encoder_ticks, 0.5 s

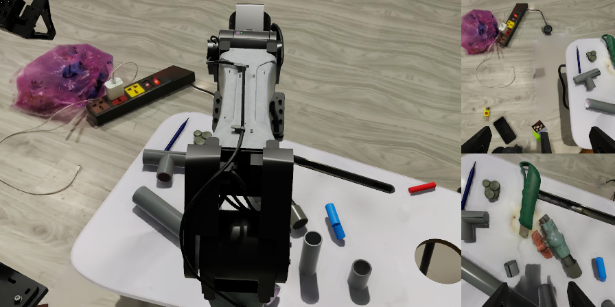R joints 25 95 85 -60 2 0, 349 -77 168, 33 12 -94, 41 -91 3, 56. L joints 13 76 98 -83 7 11, 276 273 307, 50 -1 -87, 0 -100 2, 95. Camera -207 -337 817, 59 31 -75, 47 -88 0
2329,3133,3019,1369,2073,2046,56,2195,2911,3160,1106,2131,2169,95

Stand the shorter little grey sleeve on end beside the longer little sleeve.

2383,3220,3021,1309,2047,1998,56,2195,2911,3160,1106,2131,2169,95
